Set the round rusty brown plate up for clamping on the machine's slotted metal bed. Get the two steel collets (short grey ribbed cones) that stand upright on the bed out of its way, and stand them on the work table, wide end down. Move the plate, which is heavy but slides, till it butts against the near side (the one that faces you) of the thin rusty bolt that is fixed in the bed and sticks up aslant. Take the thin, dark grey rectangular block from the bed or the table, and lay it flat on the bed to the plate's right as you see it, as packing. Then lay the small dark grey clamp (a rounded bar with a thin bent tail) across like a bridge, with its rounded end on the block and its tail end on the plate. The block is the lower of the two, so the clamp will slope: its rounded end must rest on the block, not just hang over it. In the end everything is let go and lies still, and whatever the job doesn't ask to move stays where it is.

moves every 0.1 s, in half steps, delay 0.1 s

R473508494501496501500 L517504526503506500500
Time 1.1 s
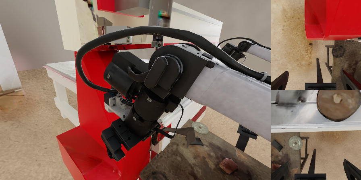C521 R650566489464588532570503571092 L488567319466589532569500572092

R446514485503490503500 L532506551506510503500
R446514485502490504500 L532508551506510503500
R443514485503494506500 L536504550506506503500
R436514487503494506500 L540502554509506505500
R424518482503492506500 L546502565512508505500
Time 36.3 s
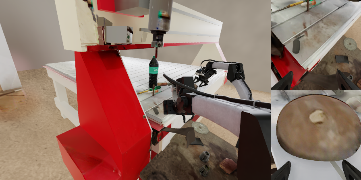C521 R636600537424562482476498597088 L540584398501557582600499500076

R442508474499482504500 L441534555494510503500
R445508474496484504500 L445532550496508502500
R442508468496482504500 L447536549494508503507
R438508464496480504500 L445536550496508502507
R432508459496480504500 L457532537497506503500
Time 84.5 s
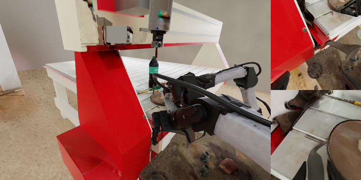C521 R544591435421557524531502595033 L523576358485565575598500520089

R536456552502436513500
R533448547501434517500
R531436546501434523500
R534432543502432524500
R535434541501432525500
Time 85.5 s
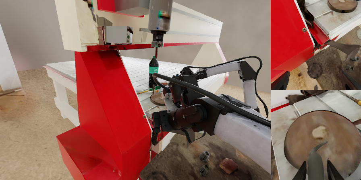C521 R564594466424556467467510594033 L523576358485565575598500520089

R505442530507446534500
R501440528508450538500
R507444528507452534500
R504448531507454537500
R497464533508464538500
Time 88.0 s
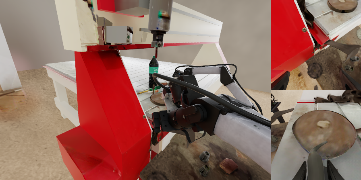C521 R568596476436543436430501571033 L523576358485565575598500520089

hold
hold
hold
R501498501501500499524
R501498501500500500524
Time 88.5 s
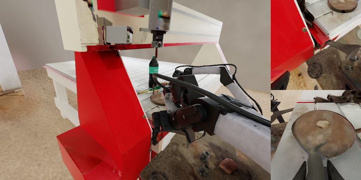C521 R568596477436543437430500571043 L523576358485565575598500520089

R500496500500500500513
R501496499
R501496499
hold
R510462504501510499500
R519426509501518496500
R540412516503532491500
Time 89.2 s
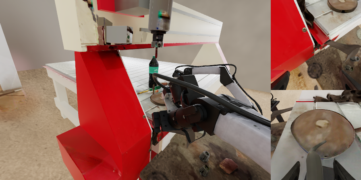C521 R568595478435545438432502573056 L523576358485565575598500520089

R559402516507544490500
R564418513504546487500
R557446509499542486500
R544478508495536485500
R537494507495530485500
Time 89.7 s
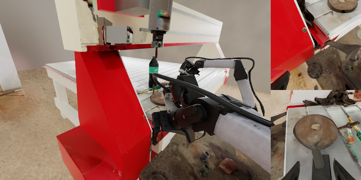C521 R577581480425550457450499587056 L523576358485565575598500520089

R527494506497522489500
R524484503500520494500
R524480503501518496500
R528478502501518496500
R528476502503518497500
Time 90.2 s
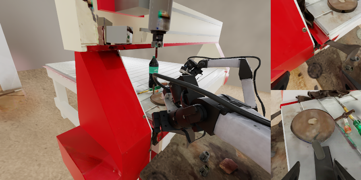C521 R580581482424554464459503591056 L523576358485565575598500520089

R528478502503518497500
R521482501501514499500
R517484499500510500500
R514488499500508500500
R513488498500506500500
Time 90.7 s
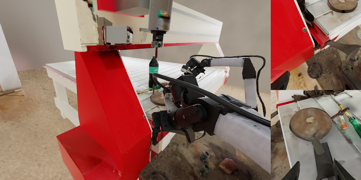C521 R582580482423556469465503593056 L523576358485565575598500520089

R511488497
R511486497
R510486498
R507490498
R503498500
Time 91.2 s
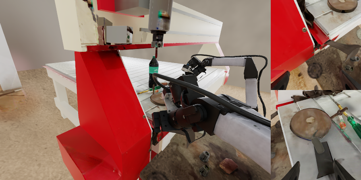C521 R584578482422556471467502594056 L523576358485565575598500520089

hold
R500504500
hold
hold
hold
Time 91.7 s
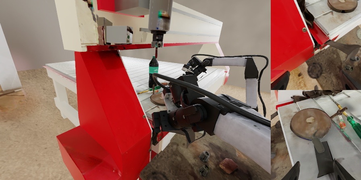C521 R584579482422556471467503594056 L523576358485565575598500520089

hold
hold
hold
hold
hold
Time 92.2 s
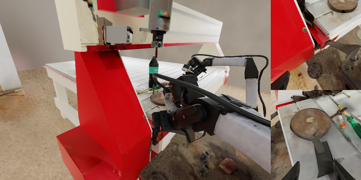C521 R584579482422556471467503594056 L523576358485565575598500520089

hold
hold
hold
hold
hold
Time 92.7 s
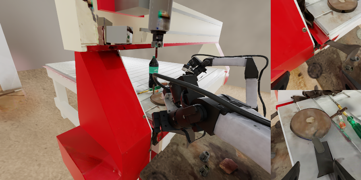C521 R584579482422556471467503594056 L523576358485565575598500520089

done
